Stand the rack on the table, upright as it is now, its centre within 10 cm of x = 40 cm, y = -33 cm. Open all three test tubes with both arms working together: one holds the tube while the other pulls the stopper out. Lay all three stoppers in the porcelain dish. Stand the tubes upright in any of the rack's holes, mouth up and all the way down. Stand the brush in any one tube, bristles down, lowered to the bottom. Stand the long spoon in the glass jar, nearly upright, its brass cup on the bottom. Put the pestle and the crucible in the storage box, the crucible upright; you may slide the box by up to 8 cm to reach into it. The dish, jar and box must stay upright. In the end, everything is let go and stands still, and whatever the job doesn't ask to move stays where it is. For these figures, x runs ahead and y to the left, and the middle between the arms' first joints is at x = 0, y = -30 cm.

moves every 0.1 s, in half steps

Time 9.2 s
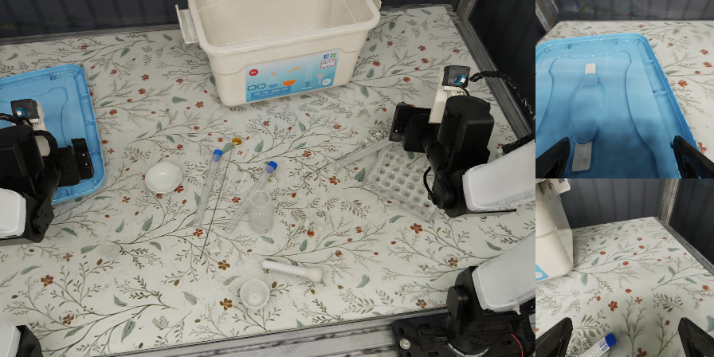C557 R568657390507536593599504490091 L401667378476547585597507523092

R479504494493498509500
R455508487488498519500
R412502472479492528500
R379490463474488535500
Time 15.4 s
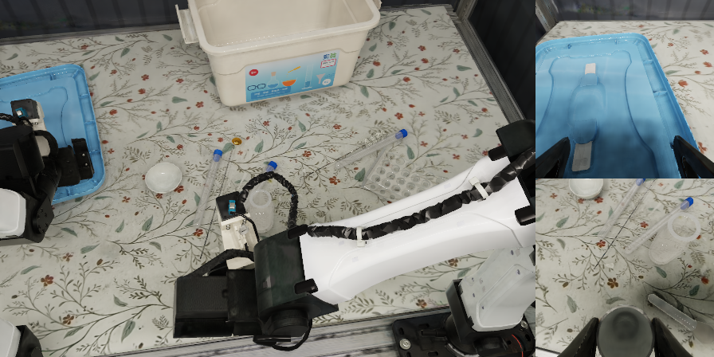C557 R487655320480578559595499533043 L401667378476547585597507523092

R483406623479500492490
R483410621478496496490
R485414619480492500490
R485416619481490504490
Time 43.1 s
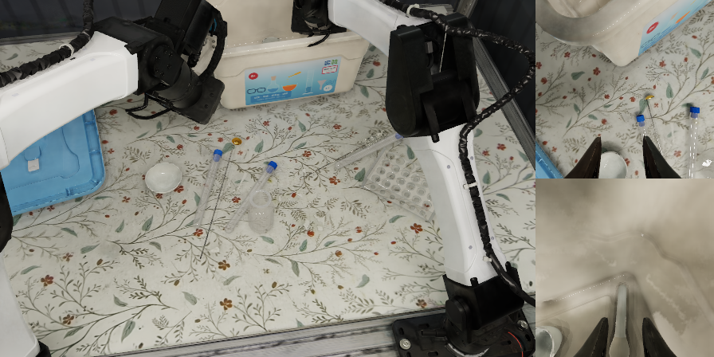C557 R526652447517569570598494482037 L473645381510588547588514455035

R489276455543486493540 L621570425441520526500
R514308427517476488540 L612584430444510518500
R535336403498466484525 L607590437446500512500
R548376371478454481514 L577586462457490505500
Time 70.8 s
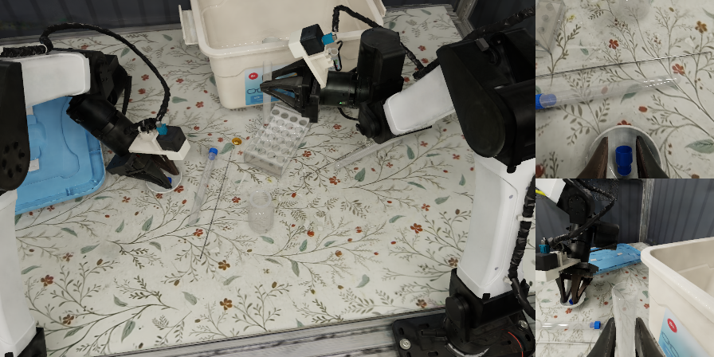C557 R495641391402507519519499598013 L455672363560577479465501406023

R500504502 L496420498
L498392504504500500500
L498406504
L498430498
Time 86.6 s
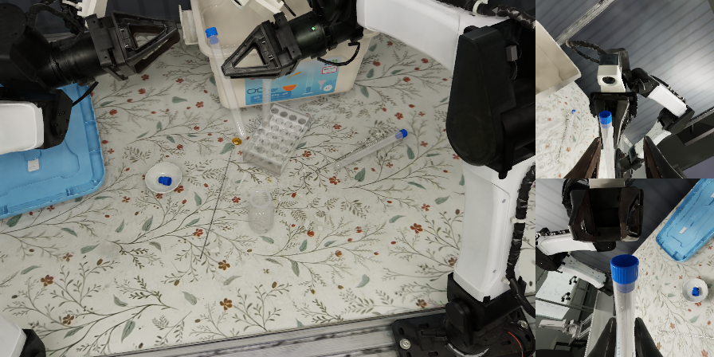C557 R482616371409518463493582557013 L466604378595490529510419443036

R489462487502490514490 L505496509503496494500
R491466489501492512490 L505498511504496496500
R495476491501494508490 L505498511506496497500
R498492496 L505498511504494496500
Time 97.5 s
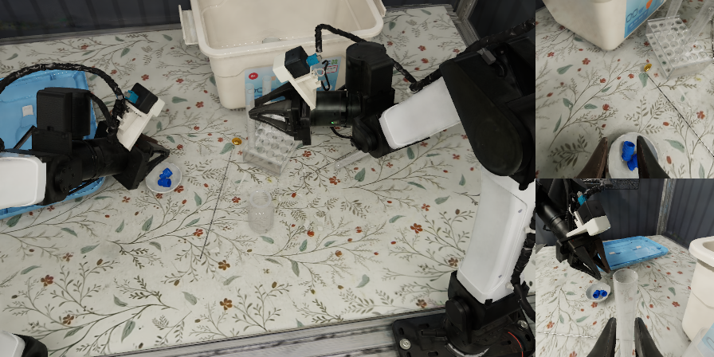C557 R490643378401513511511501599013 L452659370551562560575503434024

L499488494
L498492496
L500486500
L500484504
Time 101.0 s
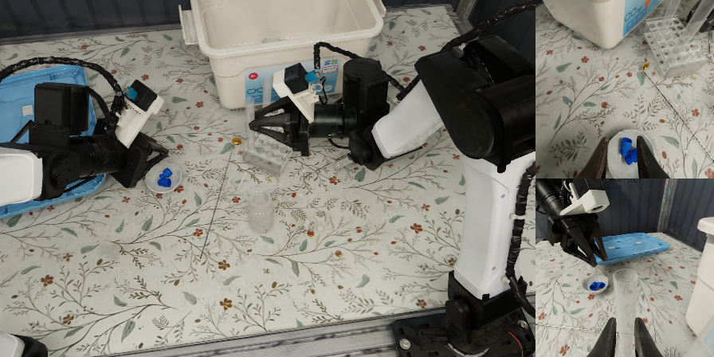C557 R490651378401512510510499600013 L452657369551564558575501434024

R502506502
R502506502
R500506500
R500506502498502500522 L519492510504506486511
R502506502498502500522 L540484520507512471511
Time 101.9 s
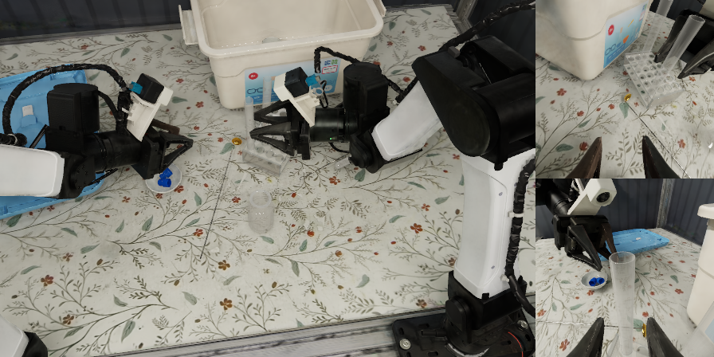C557 R492654379402514511512502599034 L463657375573542554564486424034

R557476492510498499500 L580444507529554437500
R574464490518498498500 L575440498535562441500
R557478480528498481500 L567442495539562454500
R531504473536498466500 L561448493542562464500
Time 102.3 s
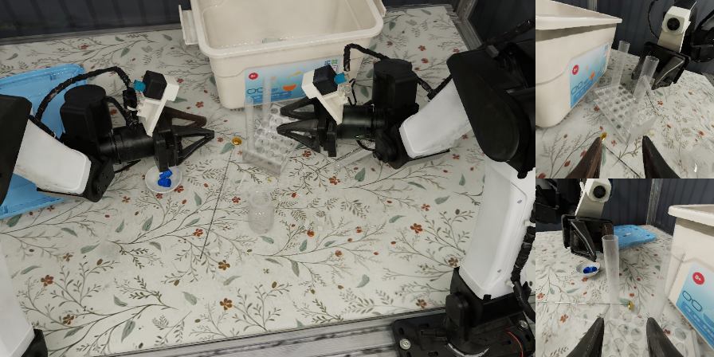C557 R503652380403517518517494598034 L473652377592513536538484409034

R512532467534494449500 L555454498541552476500
R506552464529494439500 L554464504540546484500
R508554467524488430500 L538482500525532491500
R513542475522486426500 L521498494513520495500
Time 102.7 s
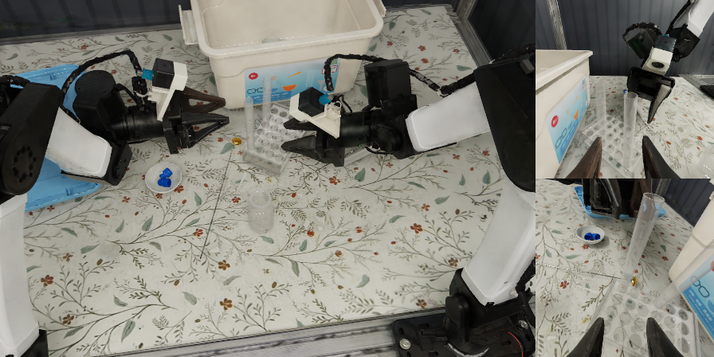C557 R504659376411542519510477597034 L480645379598499518518502402034

R520526480518480424488 L509512491500510500500
R531522475515476419488 L504516496494504501500
R540518466505472416494 L504520500492502501500
R547514459499468415500 L504520502492502501500
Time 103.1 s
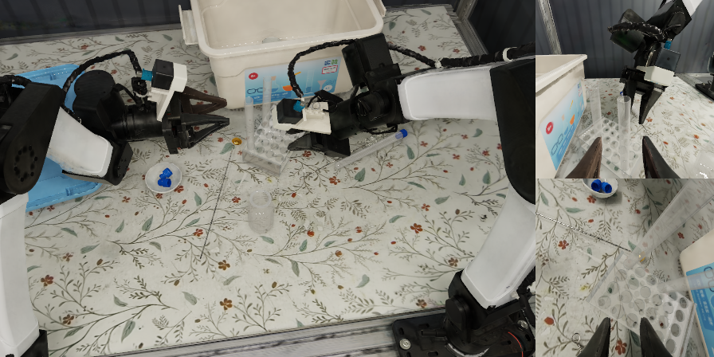C557 R507661376431570516490469594023 L480645378599498515515504401034

R553510456495466415500 L504518502492500501500
R559512454489466414500 L504516502494500501500
R561524454483468414500 L504508502
R563530455479468413500 L502506502
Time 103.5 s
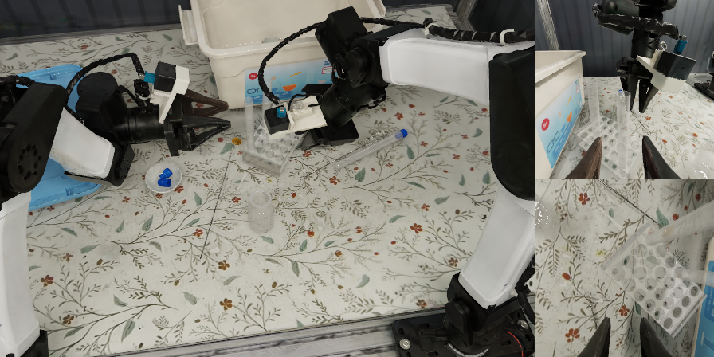C557 R513662375461592508466477591023 L481646378599499514514502401034

R553528458478470425500 L500504502
R545520461481474436500 L500504502
R534510465485482456500
R528502469487488472500
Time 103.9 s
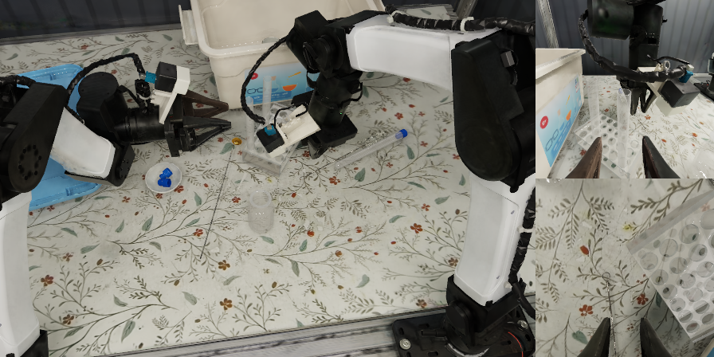C557 R517665373487599500453493588023 L481647378599499514514501401034

R519496474490492485500
R510492479493494491500
R506492483493494493500
R504492482492494495500
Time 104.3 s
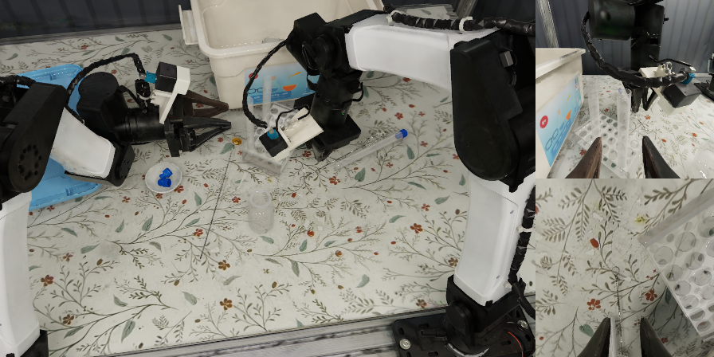C557 R519665372491600499452497587023 L481647378599499514514500401034

R502494484494494495500
R500498486494496497500
R499500490
hold
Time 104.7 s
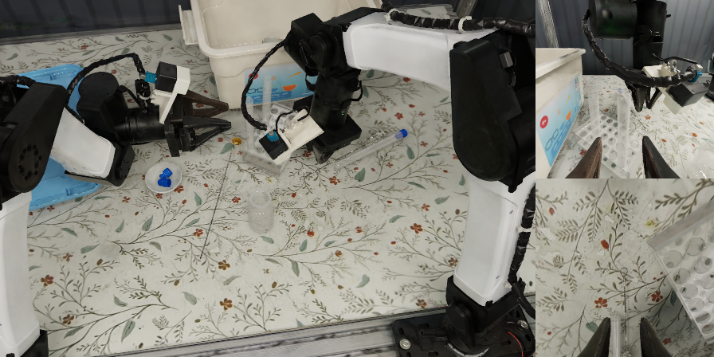C557 R519665370493600496450500586023 L481647378599499514514500401034

hold
hold
hold
R496526504 L514500504500498498500
R491550505502500502500 L527500507
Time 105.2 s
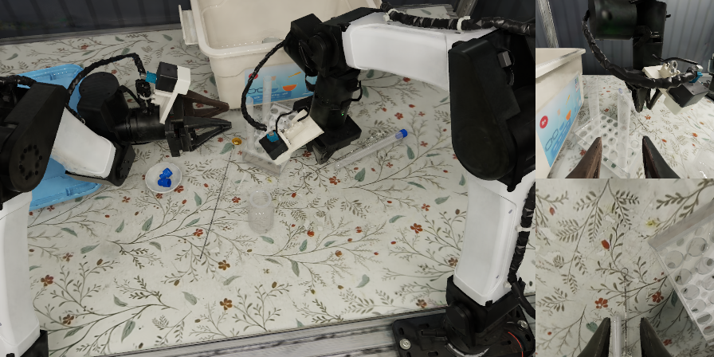C557 R519666370493600496450500586023 L482647378599499514514500401034

R491570505 L544500507
R496580500 L549496507
R496562502 L544494507
R493542505 L533496510
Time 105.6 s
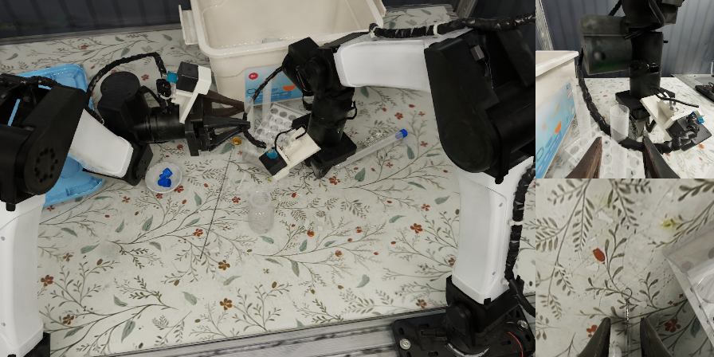C557 R519676369494600494450502586023 L489647378599498513513501401034

R493522507 L521500508
R496514504 L513502509
R498512498 L507502507
R501512494 L503502506
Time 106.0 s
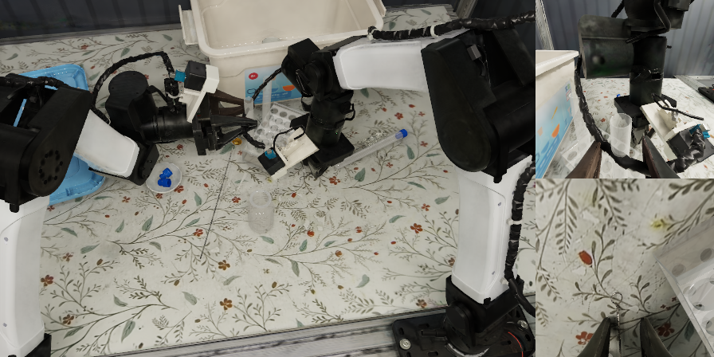C557 R518677371492600497450499586023 L492647379599499514514500401034

R501510494 L502500504
R501510492
R501510492
R501510492
R501510492
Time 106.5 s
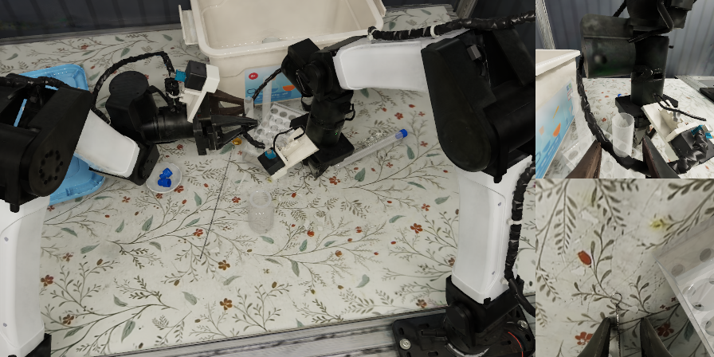C557 R518677371492600497450499586023 L492647379599499515515500401034

R501510494
R501510494498500498478
R501510492498500498478
R500510496500500500493
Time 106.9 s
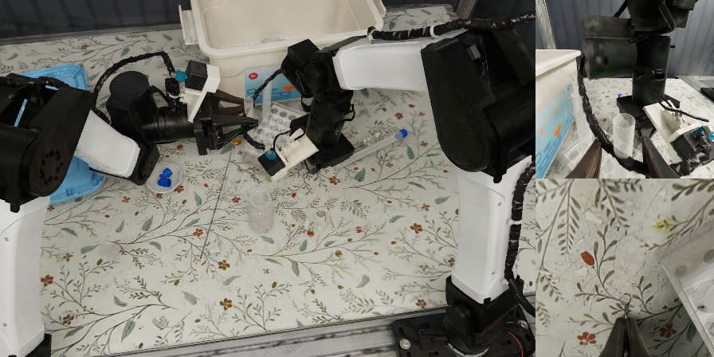C557 R518677371493600496449499586001 L492647379599499515515500401034

R500510496
R500510496
R500510496
R503482492 L500498500500502500475
R503456488496500500500 L500500500500502500475
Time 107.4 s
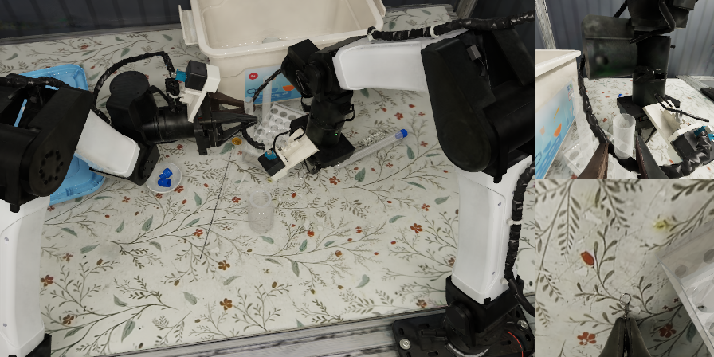C557 R518677370493600496449500586001 L492647379599499515515500401018

R486416476494502513500 L500500500500502500487
R470374464491502527500 L500502498498502500495
R441354465495514550500
R421354465495524564500
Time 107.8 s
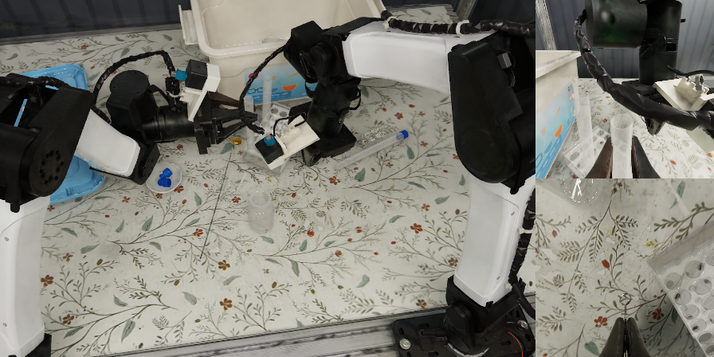C557 R514664367481598494451495587001 L492647379599499515515501401014

R413374470492534570500 L500502498498500500504
R406392478488538573500
R405400488484540575500
R402392497483540579500
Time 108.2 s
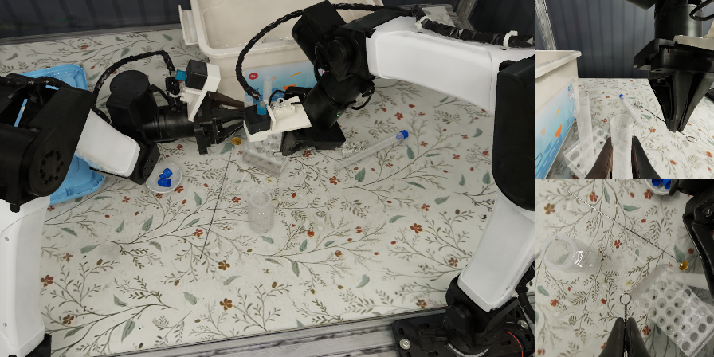C557 R503652363452587496471488595001 L492647379599499515515500401014

R401376503481536582500
R403362503480532586500
R411348500476526588500
R420338495474520590500
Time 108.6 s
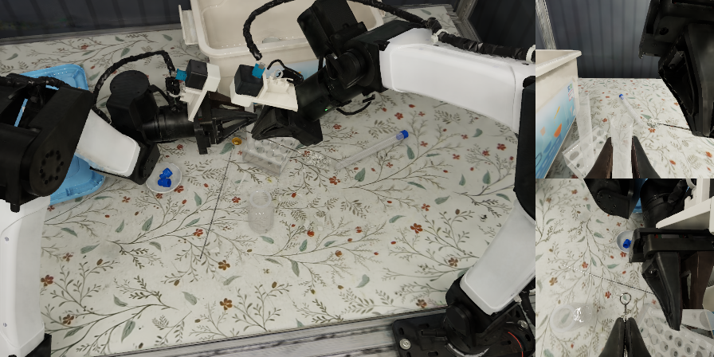C557 R491640363425566499492493599001 L492647379599499515515500401014

R433324491472512589500
R443314486472504589500
R462306482474496586500
R478304479479492582500
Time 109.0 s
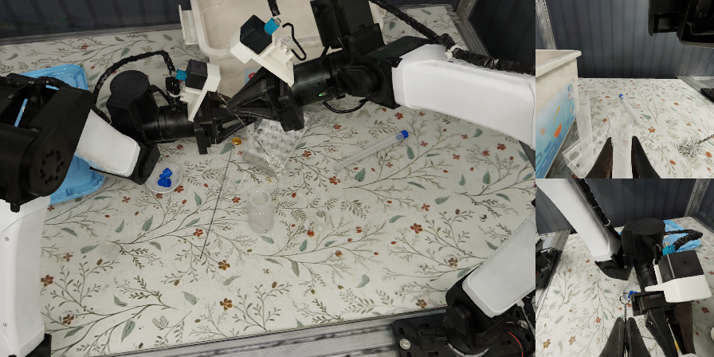C557 R483622362406534497500510600001 L492647379599499515515500401014

R499310492490494575500
R516316504501496568500
R532328540518512558500
R545338565529526551500
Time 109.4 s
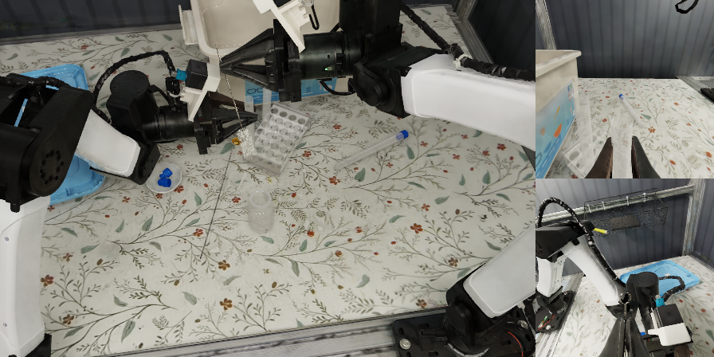C557 R483604366400507498499515599001 L492647379599499515515500401014

R548364578534534540500
R549386584535538534500
R535430564529530525500
R523464543524520519500
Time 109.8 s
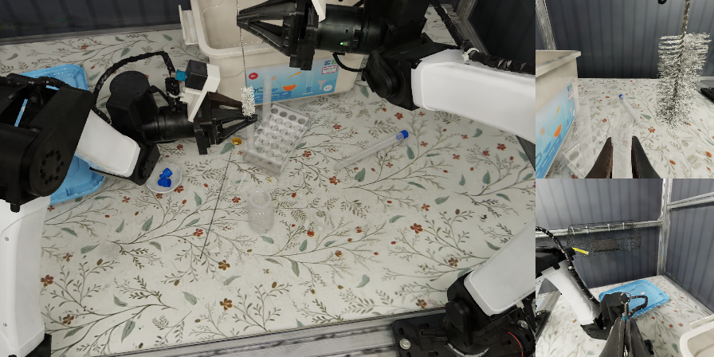C557 R488596376401495512511506599001 L492647379599498515515500401014

R515472524519512514500
R515470512515508512500
R515462510513508509500
R515462510513508509500
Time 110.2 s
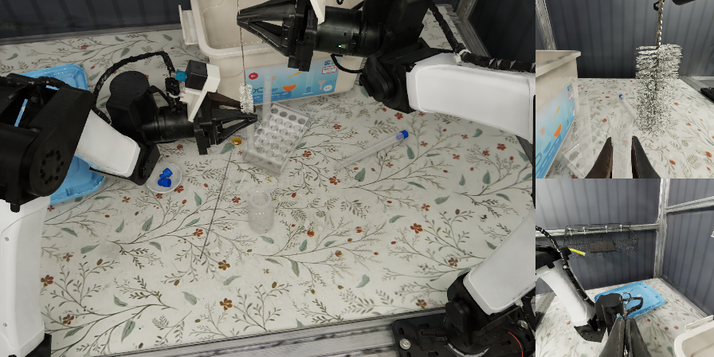C557 R488597377401493513512504599001 L492647379599498515515500401014

R515464510511508509500
R513464509511508509500
R511468507509508507500
R508474503508504505500
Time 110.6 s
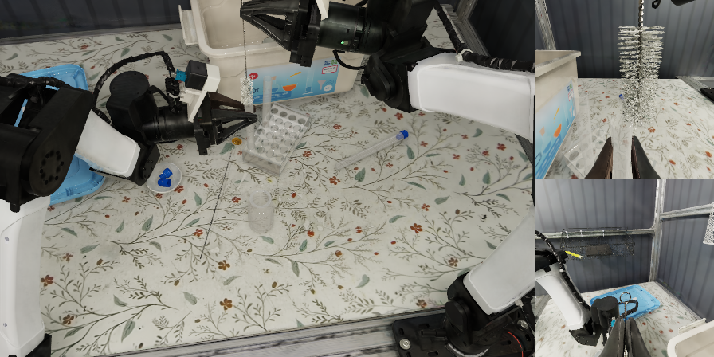C557 R489595378402491515515502599001 L492647379599498515515500401014

R504480498506502503500
R504482498
R502484496
R502484496
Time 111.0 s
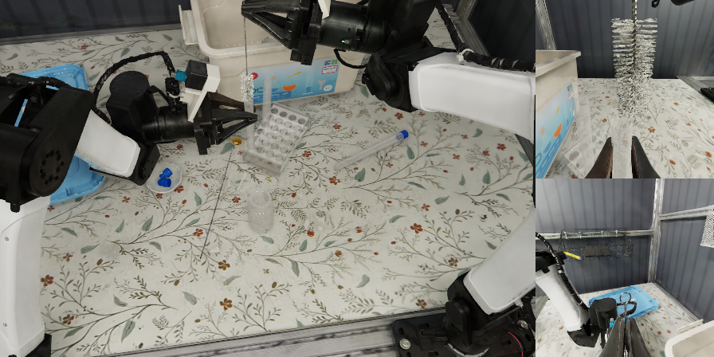C557 R489595379402490516516501599001 L492647379599498515515500401014

R502486496
R500490498
R500494500
hold
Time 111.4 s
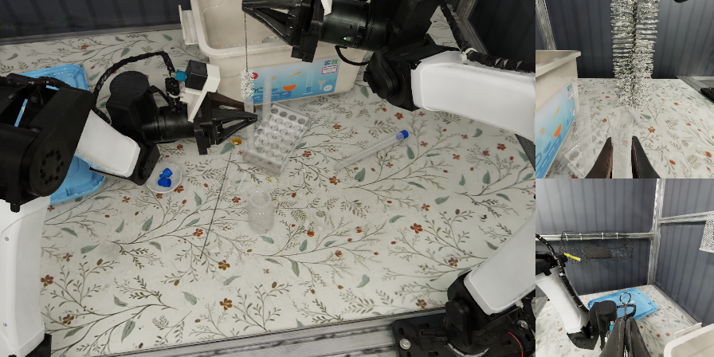C557 R490593378402489516516500599001 L492647379599498515515500401014

hold
hold
R498504500
R500504500
R500504500
R500504500
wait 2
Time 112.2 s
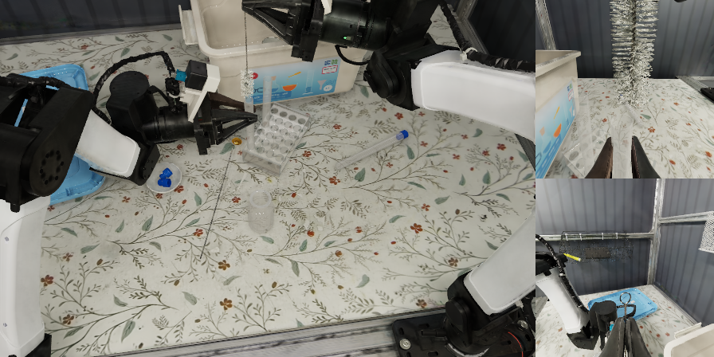C557 R490593378402489516516500599001 L492647379599498515515500401014

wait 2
R500506500
R500508500
R500512500502500500500
R500518502
R500522502504500500500
R500528502
R500536504
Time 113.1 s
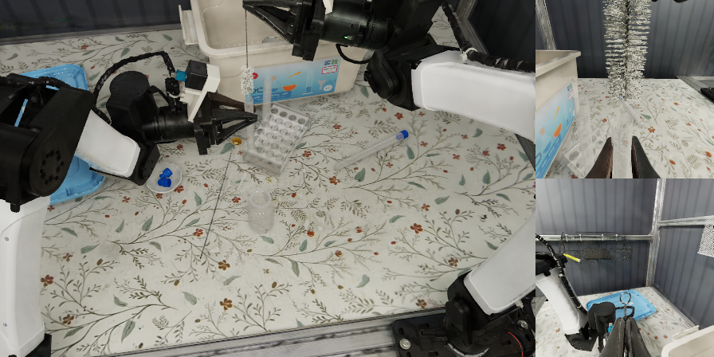C557 R490592378402488516516497599001 L492647379599498515515500401014

R498544504
R498546504
R496550504
R496550504
